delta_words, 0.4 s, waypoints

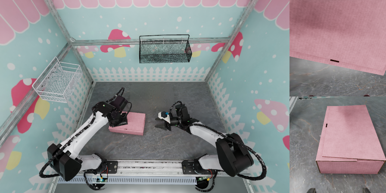R 75 749 334, -92 38 8, 9 1 100, 49. L -150 710 316, 10 98 17, 98 -12 15, 50. Camera 881, -1 80 59, 100 1 0

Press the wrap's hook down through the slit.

done
